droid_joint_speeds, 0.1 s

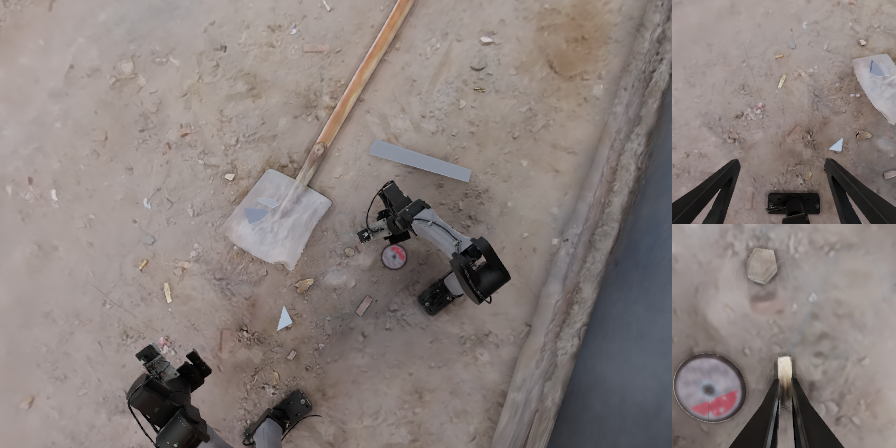R joints 1 88 43 -39 -18 -73, 249 -254 14, 8 32 -94, 96 -27 -1, 13. L joints 12 76 99 -83 7 10, 279 358 307, 48 -1 -87, 1 -100 1, 92. Camera 202 -43 1484, 10 -8 -99, -60 -80 0

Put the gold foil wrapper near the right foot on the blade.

[0.09, -0.10, 0.31, -0.43, -0.01, 0.07, 1.00, 0.00, 0.00, 0.00, 0.00, 0.00, 0.00, 0.00]
